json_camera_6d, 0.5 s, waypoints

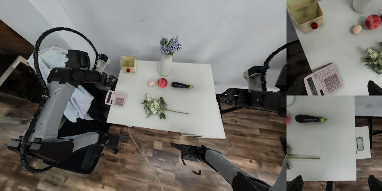R 397 5 425, 13 -9 99, 99 10 -12, 93. L -193 -106 575, 44 -13 89, 84 42 -36, 93. Camera 741, -7 -39 -92
{"right": {"position": [0.397, 0.005, 0.425], "rotation": [0.084, -0.992, -0.098, 0.988, 0.096, -0.122], "gripper": 0.093}, "left": {"position": [-0.193, -0.106, 0.575], "rotation": [0.321, -0.900, -0.294, 0.837, 0.415, -0.357], "gripper": 0.093}}

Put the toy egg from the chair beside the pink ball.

{"right": {"position": [0.397, 0.005, 0.425], "rotation": [0.084, -0.992, -0.098, 0.988, 0.095, -0.122], "gripper": 0.093}, "left": {"position": [-0.305, -0.075, 0.495], "rotation": [0.099, -0.987, -0.127, 0.989, 0.112, -0.099], "gripper": 0.093}}
